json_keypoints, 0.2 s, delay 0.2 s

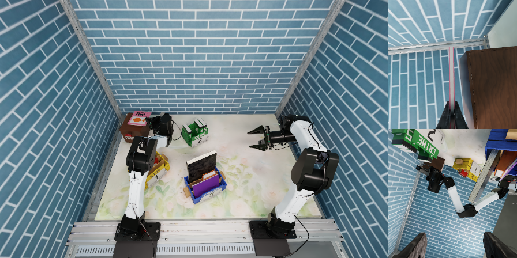R 341 -224 255, 12 93 -35, -94 0 -34, 64. L 570 335 158, 59 80 -4, -8 1 -100, 5. Camera -130 60 895, 65 -1 -76, -1 -100 1
{"right": {"points": [326.5, -335.5, 296.7, 380.6, -223.8, 268.9, 301.7, -224.2, 240.5]}, "left": {"points": [499.3, 238.4, 162.8, 569.4, 335.0, 145.1, 571.4, 334.8, 170.0]}}

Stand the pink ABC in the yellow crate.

{"right": {"points": [326.5, -335.3, 296.5, 380.7, -223.7, 268.8, 301.6, -224.1, 240.3]}, "left": {"points": [494.0, 248.6, 211.4, 576.6, 331.8, 184.1, 580.1, 332.4, 203.7]}}
